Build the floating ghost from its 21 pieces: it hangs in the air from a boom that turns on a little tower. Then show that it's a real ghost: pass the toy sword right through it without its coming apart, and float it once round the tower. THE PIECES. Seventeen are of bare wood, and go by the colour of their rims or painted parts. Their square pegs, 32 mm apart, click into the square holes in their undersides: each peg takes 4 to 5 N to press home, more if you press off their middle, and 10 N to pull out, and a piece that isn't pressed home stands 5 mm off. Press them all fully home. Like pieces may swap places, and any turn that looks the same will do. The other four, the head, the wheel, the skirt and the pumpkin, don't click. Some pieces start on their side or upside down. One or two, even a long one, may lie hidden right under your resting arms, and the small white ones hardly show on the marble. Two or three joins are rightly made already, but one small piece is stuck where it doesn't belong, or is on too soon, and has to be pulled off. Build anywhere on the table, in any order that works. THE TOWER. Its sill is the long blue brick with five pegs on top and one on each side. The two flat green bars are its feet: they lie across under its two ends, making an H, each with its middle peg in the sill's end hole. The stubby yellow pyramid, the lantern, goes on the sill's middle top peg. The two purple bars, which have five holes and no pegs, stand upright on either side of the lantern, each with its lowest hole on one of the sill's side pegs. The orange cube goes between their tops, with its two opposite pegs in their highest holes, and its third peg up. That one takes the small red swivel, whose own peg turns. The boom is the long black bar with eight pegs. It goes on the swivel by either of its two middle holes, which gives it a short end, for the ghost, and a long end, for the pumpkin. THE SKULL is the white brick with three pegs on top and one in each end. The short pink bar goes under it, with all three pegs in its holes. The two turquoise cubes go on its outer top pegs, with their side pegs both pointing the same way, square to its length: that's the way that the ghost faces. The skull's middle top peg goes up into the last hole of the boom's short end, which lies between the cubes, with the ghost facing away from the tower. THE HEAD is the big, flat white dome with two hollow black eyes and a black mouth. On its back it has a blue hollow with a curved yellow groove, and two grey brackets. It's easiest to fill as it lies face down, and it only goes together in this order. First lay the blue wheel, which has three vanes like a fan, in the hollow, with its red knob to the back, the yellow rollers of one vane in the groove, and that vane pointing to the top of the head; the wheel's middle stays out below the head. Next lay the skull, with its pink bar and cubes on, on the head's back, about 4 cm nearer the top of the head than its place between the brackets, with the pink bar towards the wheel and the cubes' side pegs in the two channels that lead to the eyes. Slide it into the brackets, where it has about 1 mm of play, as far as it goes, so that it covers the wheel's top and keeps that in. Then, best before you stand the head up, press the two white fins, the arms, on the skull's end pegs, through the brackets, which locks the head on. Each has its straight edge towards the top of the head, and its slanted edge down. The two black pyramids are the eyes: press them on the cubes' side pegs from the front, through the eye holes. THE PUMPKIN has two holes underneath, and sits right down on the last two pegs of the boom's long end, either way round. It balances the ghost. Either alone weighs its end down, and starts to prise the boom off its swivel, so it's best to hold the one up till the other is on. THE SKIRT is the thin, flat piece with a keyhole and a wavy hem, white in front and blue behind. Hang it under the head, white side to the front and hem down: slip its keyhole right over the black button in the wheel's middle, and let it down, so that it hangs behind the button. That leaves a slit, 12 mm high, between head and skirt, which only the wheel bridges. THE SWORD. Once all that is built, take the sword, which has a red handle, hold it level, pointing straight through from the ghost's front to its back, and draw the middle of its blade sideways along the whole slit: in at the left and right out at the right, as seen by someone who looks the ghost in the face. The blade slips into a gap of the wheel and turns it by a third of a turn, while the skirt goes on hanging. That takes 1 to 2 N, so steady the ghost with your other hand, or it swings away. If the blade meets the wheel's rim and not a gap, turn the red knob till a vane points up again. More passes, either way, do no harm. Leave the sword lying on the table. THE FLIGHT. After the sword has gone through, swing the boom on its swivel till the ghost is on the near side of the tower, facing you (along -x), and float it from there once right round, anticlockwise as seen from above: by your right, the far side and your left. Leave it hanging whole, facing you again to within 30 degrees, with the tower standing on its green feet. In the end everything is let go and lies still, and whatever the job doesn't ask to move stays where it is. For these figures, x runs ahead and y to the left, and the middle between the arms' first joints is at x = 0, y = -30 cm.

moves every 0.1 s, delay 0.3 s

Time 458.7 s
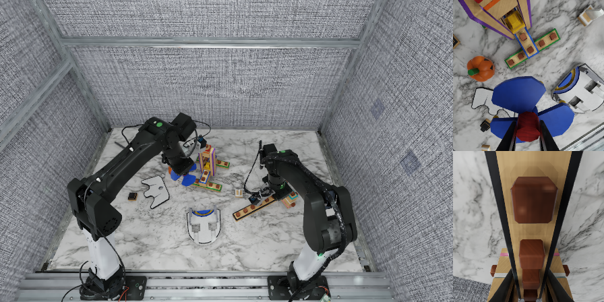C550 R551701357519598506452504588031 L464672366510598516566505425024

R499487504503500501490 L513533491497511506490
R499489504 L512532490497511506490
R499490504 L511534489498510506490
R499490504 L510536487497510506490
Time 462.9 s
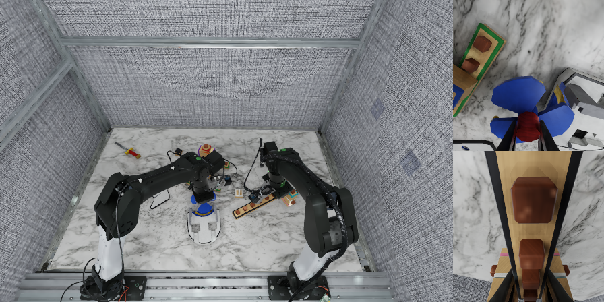C550 R551698358518598508452501588031 L479704356503600507538506408024

L496503495
L497502496
L497502496
L498502498
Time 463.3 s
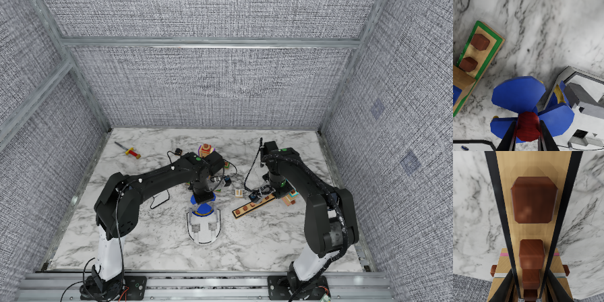C550 R551697358518598509452501588031 L479705355502600507538505407024

L499504499499502501490
L498506498499502502490
L497507498498503502490
L496509497498503503490
L496509496498503503490
L497507496498503502490
L497504497
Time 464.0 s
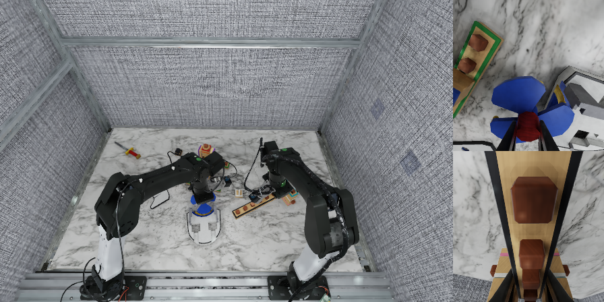C550 R551697358518598509452501588031 L479705355502600506536505407024

L498503498
L498503498
L498503498
L498503498
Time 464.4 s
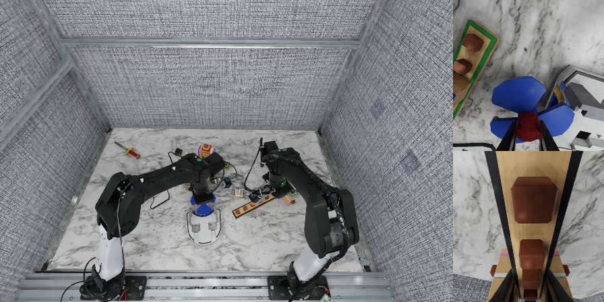C550 R551697358518598509452501588031 L478706355502600506534505406024

L498503498
L498502498
L498502498
L498502498
L498503498
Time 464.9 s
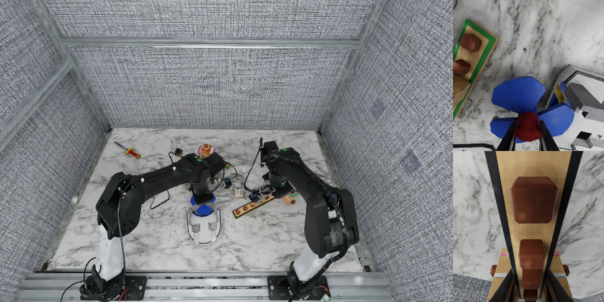C550 R551697358518598509452501588031 L478707355501600506534505406024

L498504498
L497505497
L497506497
L497504497
L499501499
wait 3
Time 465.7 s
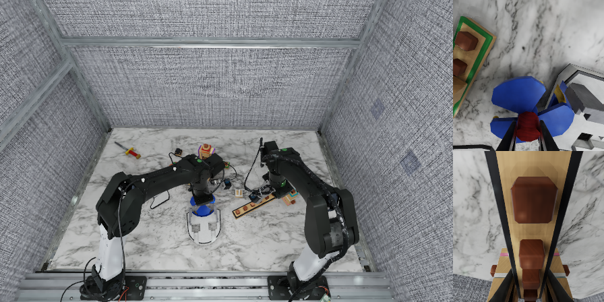C550 R551697358518598509452501588031 L478708355501600505533505406024

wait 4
L500500500
hold
L500501500
L499502500500501500490
L499503499
L499505499
L499507499
L499508499
L498508498
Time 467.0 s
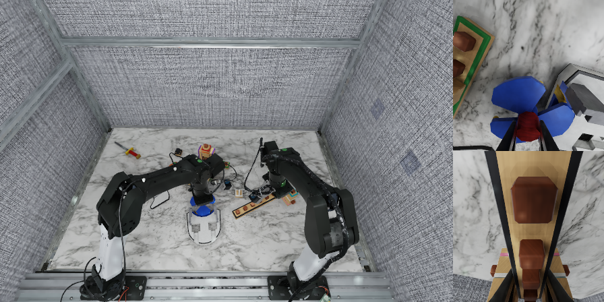C550 R551697358518598509452501588031 L478708355501600505533504406024

L498507497
L498507497
L498507498
L498507498
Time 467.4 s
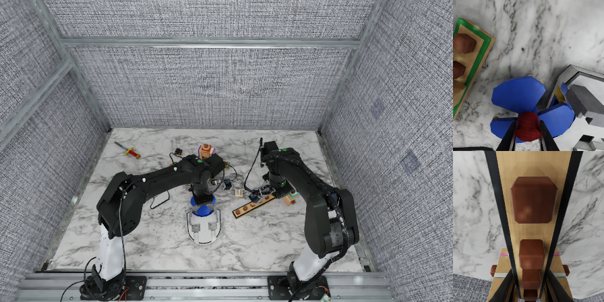C550 R551697358518598509452501588031 L478708355501600505532505405024

L498507498
L498507498
L498507498
L498505499
L499502499
hold
R498495492 L499502499499500501490
R497490484 L499502499
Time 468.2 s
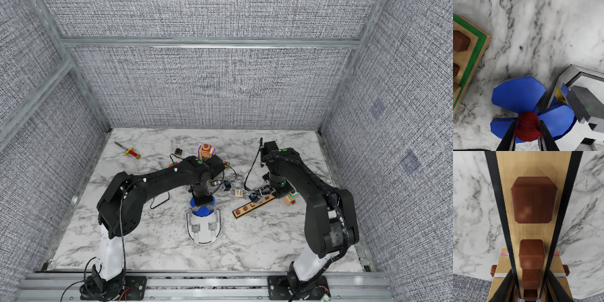C550 R551697358518598509452501588031 L478710355500600505532504405024

R493484472 L499502500498500501490
R489481464 L499503500
R487481458 L499503500497500500490
R493488468497502500490 L500503500497500500490
R491491469497503499490 L500503500496499500490
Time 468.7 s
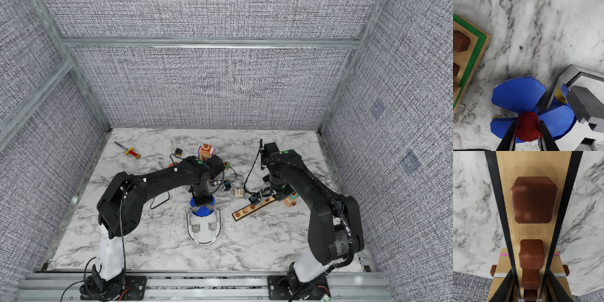C550 R550694354517598511450499587031 L478710355500600505532504405024

R486492468496503499490 L500503500496499500490
R481490463497503499490 L499503500496499500490
R485491469497503499490 L499503500497499500490
R485491470498507498490 L499503500497499500490
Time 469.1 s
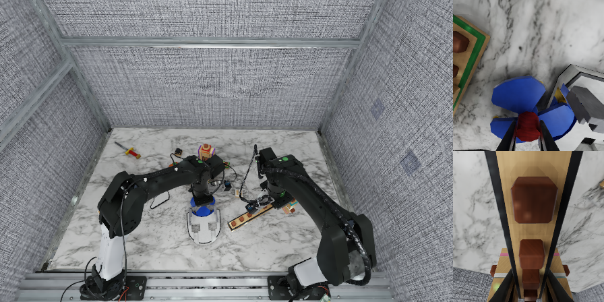C550 R545688344516598512449498586031 L478710355500600504532503405024

R482492469499510497490 L499503500497499500490
R480492471500510496490 L500503501496499500490
R482491476505516495490 L500503501497499500490
R486490483509523494490 L500503500
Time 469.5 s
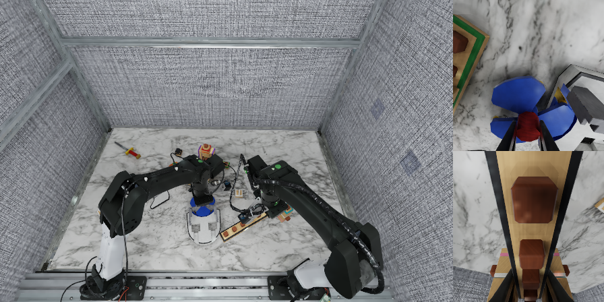C550 R538685334516598511448498586031 L478710355500600502532502405024

R486490490514527494490 L499502500
R486492495517529495490 L499502500
R486495499519529496490 L499502500
R485496501520529497490 L499502500
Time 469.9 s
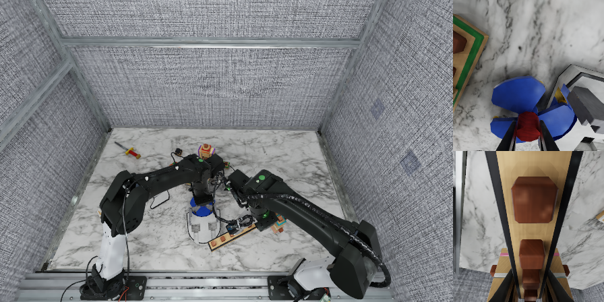C550 R531684325520597513456497590031 L478710355500600501532501405024

R483496502522528499490 L499502500
R481495503523527501490 L500502500
R481496503524526503490 L500502501
R481495503524526504490
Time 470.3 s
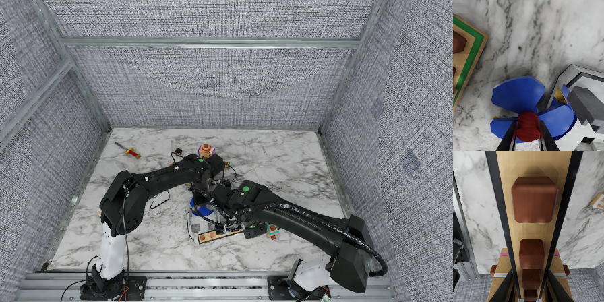C550 R525683322527594523476483596031 L478710355500600501532501405024

R481495503525525506490
R481495503525524507490
R482496503526523509490
R481496504526522510490
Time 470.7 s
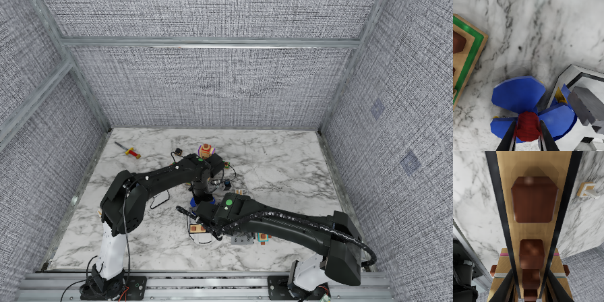C550 R518683319530589535497465593031 L478710355501600500532500405024

R481495504527521511490
R481495504527520512490
R481494504528519514490
R481494505528518515490
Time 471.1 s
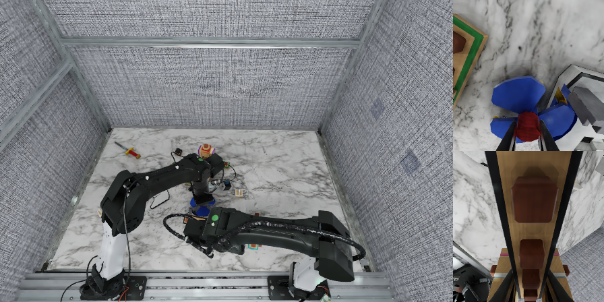C550 R513684317530583546518447583031 L478710355501600500532500405024

R481493506528517516490
R481493506528515517490
R481492506528514518490
R481492506529512519490
